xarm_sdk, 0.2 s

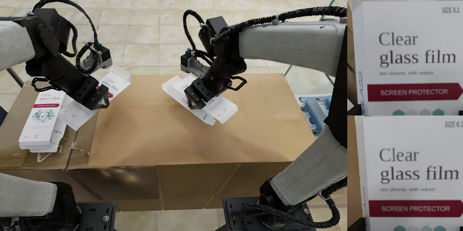R 309 -101 85, 18 21 -96, 65 -76 -4, 84. L 291 203 121, 26 -21 -94, -61 -80 1, 86. Camera -82 4 550, 58 -3 -82, -4 -100 2
right.set_servo_cartesian([308.6, -101.0, 84.6, -177.6, -16.0, 40.2])
right.set_gripper_position(755)
left.set_servo_cartesian([291.1, 203.1, 120.7, 179.6, -19.7, -37.1])
left.set_gripper_position(781)

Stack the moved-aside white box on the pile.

right.set_servo_cartesian([316.1, -66.3, 84.6, -179.3, -18.2, 33.1])
right.set_gripper_position(706)
left.set_servo_cartesian([283.7, 233.5, 129.2, 179.6, -20.1, -28.8])
left.set_gripper_position(741)
